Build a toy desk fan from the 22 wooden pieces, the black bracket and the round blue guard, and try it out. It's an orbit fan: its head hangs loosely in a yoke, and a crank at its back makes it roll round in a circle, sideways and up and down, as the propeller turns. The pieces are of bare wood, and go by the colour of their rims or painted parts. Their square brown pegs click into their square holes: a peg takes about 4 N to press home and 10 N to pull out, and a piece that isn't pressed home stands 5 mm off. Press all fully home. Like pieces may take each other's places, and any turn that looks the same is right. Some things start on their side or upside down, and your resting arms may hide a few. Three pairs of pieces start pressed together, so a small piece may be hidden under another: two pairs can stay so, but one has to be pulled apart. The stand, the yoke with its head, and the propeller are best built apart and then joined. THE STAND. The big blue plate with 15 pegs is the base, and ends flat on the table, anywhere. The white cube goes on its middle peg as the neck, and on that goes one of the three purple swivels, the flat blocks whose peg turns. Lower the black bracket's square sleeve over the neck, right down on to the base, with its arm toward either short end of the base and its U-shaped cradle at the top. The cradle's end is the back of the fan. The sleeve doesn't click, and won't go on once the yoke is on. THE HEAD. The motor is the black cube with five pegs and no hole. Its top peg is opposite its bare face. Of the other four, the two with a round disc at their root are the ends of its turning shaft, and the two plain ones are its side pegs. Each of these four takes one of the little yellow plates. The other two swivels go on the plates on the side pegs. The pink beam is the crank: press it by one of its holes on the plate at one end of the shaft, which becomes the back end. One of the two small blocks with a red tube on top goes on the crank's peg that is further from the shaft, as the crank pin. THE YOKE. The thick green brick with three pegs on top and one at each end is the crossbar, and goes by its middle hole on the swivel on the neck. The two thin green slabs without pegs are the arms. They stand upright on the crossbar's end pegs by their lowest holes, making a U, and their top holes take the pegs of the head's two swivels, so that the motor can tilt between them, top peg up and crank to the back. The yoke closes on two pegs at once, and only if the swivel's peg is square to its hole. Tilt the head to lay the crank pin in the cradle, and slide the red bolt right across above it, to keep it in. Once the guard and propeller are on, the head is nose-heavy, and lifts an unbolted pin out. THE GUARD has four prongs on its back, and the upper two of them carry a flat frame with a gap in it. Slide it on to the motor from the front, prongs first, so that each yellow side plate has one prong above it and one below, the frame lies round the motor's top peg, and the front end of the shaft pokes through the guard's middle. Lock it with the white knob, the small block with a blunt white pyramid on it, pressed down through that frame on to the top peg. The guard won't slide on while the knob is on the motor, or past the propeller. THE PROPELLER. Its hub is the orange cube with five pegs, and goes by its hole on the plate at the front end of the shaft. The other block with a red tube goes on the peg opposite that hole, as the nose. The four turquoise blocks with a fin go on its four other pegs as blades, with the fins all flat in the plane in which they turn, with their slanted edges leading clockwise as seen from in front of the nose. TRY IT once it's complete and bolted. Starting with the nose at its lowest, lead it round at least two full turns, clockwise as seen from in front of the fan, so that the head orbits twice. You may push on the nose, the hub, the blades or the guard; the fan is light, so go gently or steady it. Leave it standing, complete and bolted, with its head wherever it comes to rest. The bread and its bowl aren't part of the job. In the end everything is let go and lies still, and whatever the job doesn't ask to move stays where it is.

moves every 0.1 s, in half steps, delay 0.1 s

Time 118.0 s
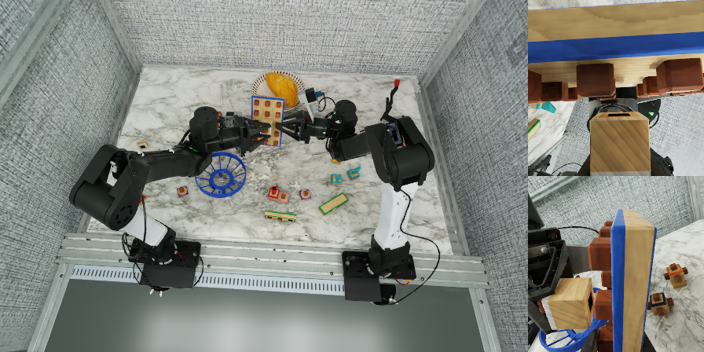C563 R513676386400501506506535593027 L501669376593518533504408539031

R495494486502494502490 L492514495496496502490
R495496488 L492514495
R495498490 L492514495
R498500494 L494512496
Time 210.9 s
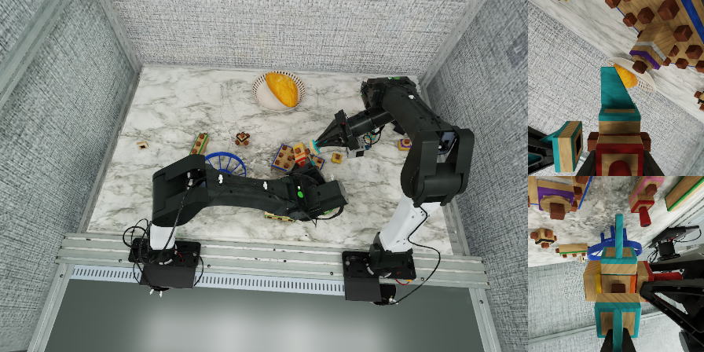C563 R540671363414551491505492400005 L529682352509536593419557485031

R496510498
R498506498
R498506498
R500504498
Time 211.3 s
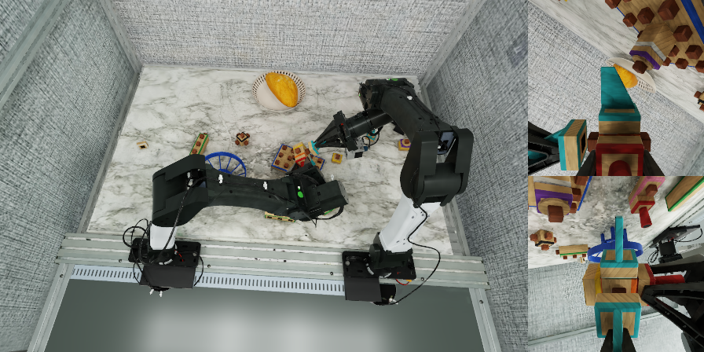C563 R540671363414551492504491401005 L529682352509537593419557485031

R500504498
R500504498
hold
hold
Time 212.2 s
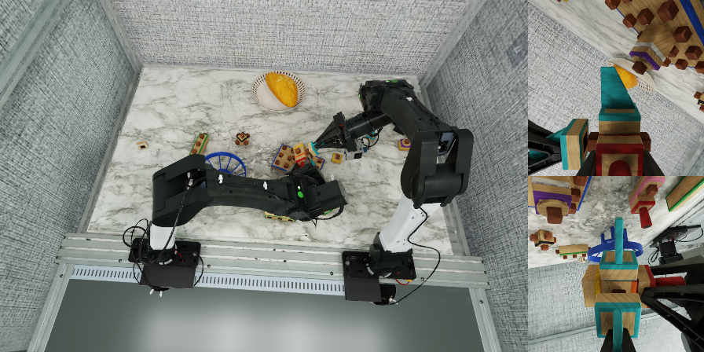C563 R540672363414550492504491400005 L529682352509537593419557485031

R496502498
R496502500
R494504500
R494504500
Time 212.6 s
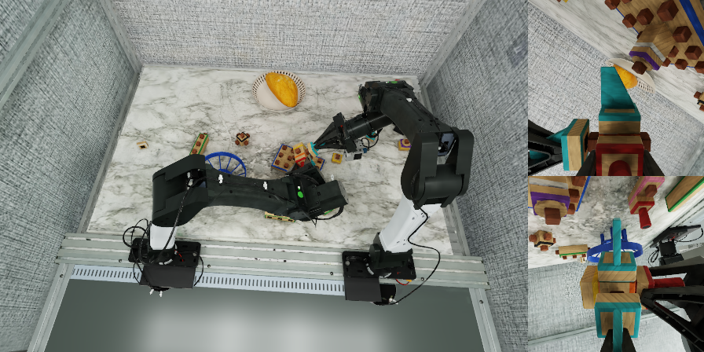C563 R539672362414550492504491400005 L529682352509537593419557485031

R494504498
R496502500
hold
hold
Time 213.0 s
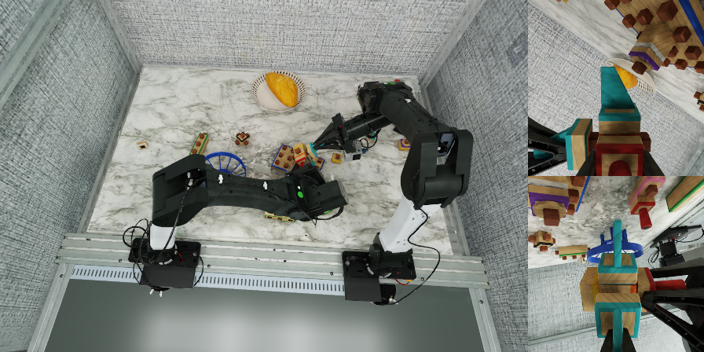C563 R539673362414550492504491400005 L529682352509537592419557485031

hold
R496502500
R496504500
R494506498
R492508499
R488510497498500502496 L510486499502502494490
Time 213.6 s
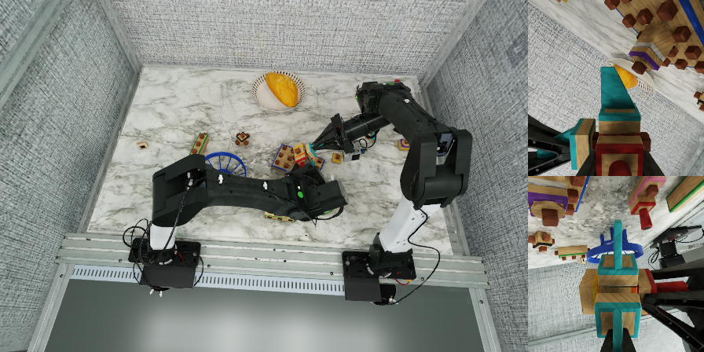C563 R538673362414550492504491400005 L529682352509537592419557485031

R488510495 L518476499503502486490
R488508495 L520472499503502484490
R488510493498496500496 L526464498505502480490
R487510491496494500496 L530458500506502476490
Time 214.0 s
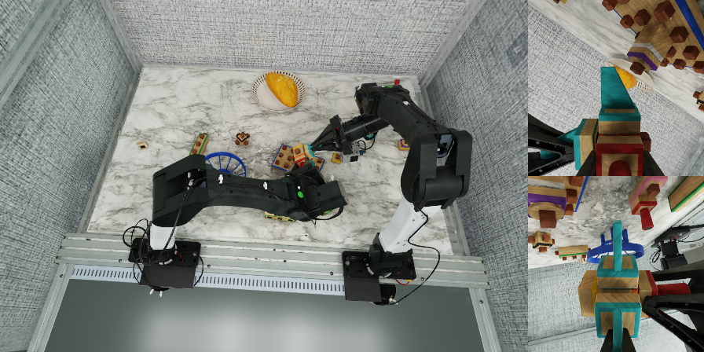C563 R537674362414550493503491400005 L529682352509537592419556485031

R487510491496494500496 L534454498506502472490
R487512489494494500496 L538450498506504470490
R487512489494494500496 L538446498506504470490
R487512489494494500496 L540440497508504465490
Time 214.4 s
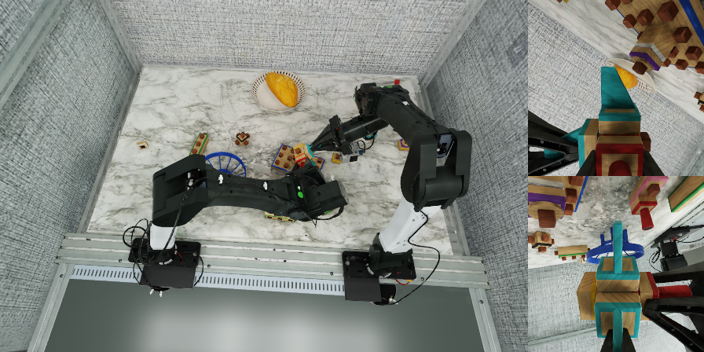C563 R537674362414550493504491400005 L529682352509537593419557486031

R485514487492494501496 L544436497508504461490
R485514487492494501496 L546434497508504461490
R485514487492494501496 L544434497508504461490
R485514487494494500496 L544434497508504461490
R485514487494494500496 L544434497508504461490
R485514487494494500496 L544434497508504461490
R485514487494494500496 L544434497508504461490
R485514487494494500496 L544434497508504461490
R485514487494494500496 L544434497508504461490
R485514487494494500496 L544434497508504461490
R489512491494496500496 L534450500506502470490
R494508494496496500496 L524462502505500478490
R498506498498498500496 L516470505503500484490
R500504500 L512478505503498488490
L510480505501498490490
R500502502498500500496 L506486506502498494490
R502502502 L502490506500498496490
R504500504 L498494506500498500490
R504500504500500500496 L496498504500498502490
R504498506 L492504503498498504490
R506498506500502500496 L490506503498498506490
R504498506 L490506503498498506490
R504498506 L492506503
R502498504 L492506503
R504498504 L492506503
R504498504 L492506503
R502498504 L492506503
R502498504 L492506503
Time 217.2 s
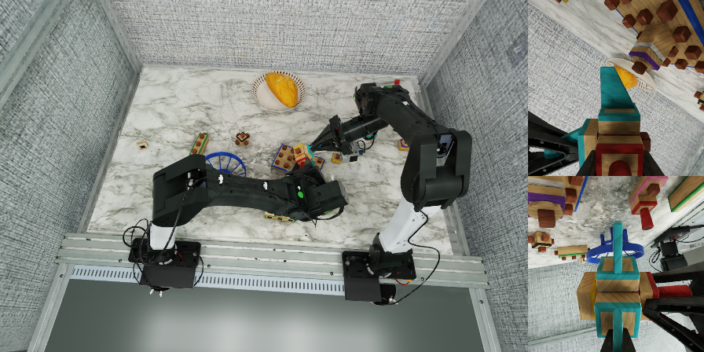C563 R537674362414550493504491400005 L529682352509537592419556485031

R502498504 L492506503
R502498504 L492506503
R502498504 L492506503
R502498504 L492506503
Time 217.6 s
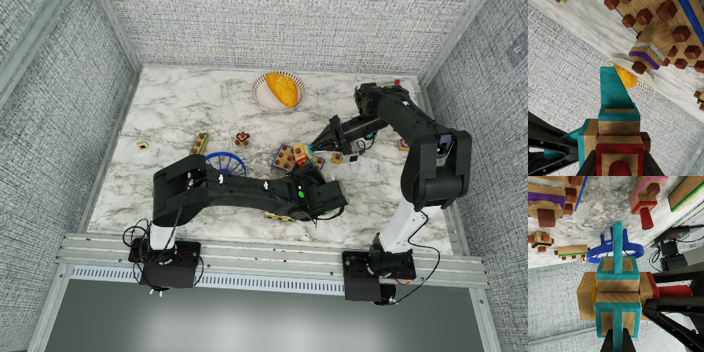C563 R537674362414550493504491400005 L529682352509537592419556485031

R502500504 L492506503
L494506502
L494506502
L494508502
R498502500 L500502498500502500490
R496504496500498500496 L508496495500502496490
R496504498500498500516 L508496495
R496504498500498500516 L506496496
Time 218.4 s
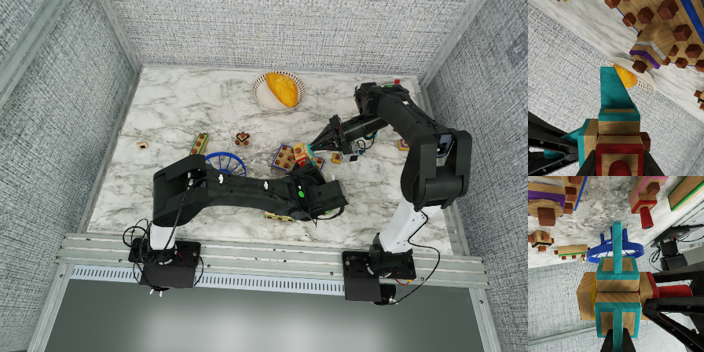C563 R537674362414550492504491400007 L529681352509537593419556485031

R496504496500498500512 L508496495
R495508492 L514488497503502490490
R493510490 L518482499503502486490
R495510492 L518480499503502486490
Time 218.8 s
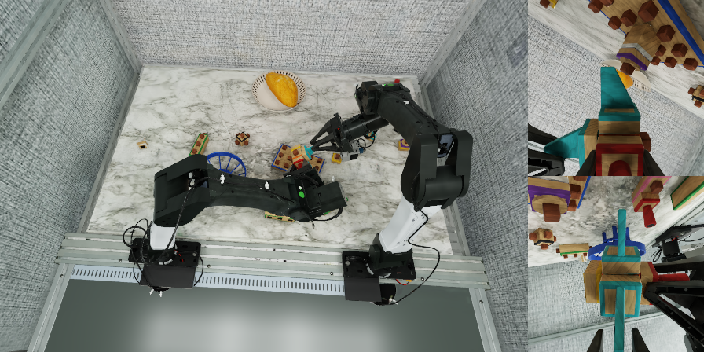C563 R537673363413550493503492400020 L527684351507539592416551484031

R510502495 L508478507492494474490
R524496500 L495478516482486463490
R556486502502498496500 L480476525462470444490
R587474511506498494500 L470466532447458427490
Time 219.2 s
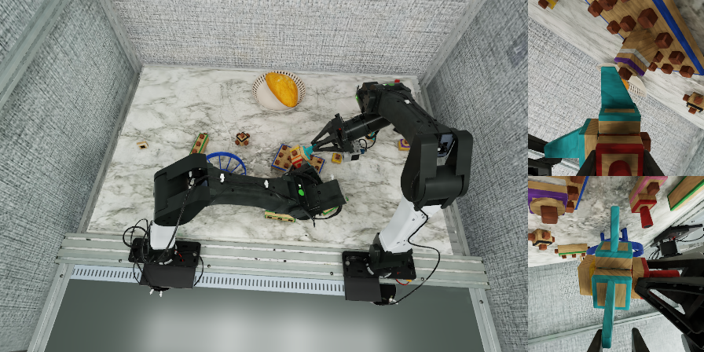C563 R540672364413549494504494400020 L527685352506546589422557476031

R626494498524490468500 L456458535439444418490
R648522489543480447500 L454458527432438414490
R661552478553470424506 L461464513430434414490
R667560477561464412506 L464472506431432418490
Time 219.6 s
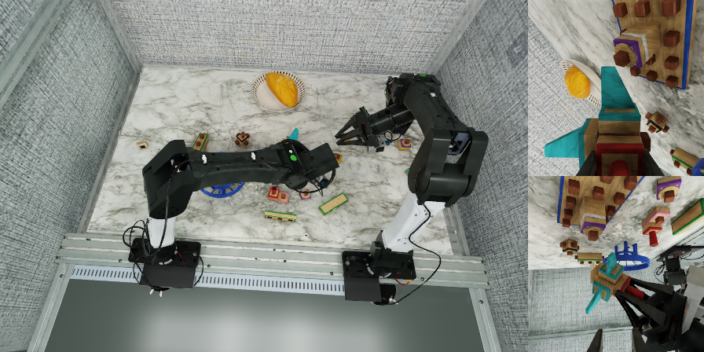C563 R561673366423563502504508400022 L519680362501569572460566437031

R673566479558460402505 L464474502431428422490
R680574489554460396500 L466472502431424424490
R686582498541460391500 L470466502433422424490
R693584504533462388500 L472462502433420426490
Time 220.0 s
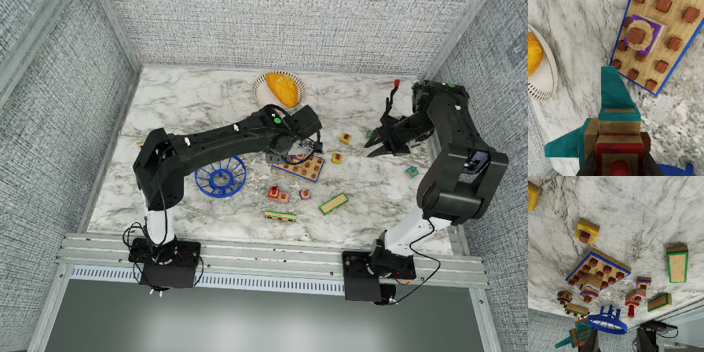C563 R584682361455589511528525407026 L511679368503589546511546412031

R699580509523466386500 L474460502435418428490
R703574511515470385500 L478456503436418432490
R679554517512478407500 L482454503446434441490
R656536522512484429500 L486454505457450453490
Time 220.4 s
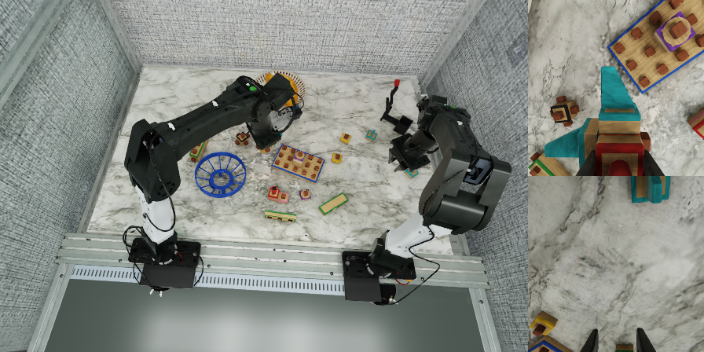C563 R607697358496599511550511414026 L502676374514597522559509420031

R610510525511490453500 L502464496474472468490
R570502522506494468500 L515468489486488477490
R537500516503496478500 L523472486495498484490
R527500510501498484500 L521474491499502486490
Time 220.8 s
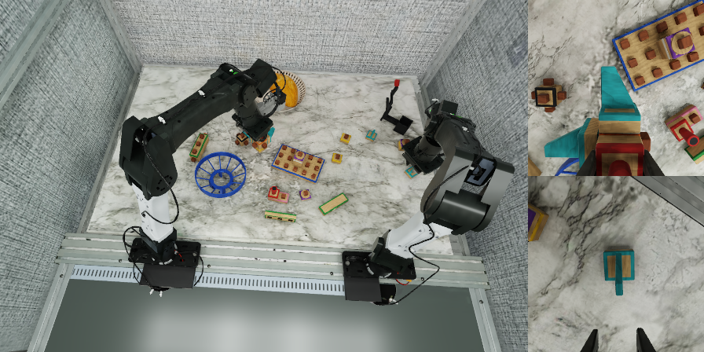C563 R618698360510598515554507416026 L500675375521597513570495429031

R523500509501498486500 L520474495501504488490
R520502507501500488500 L520474495503504490490
R516500505501500490500 L516474499503504490490
R510502503501500492500 L510478499504502494490
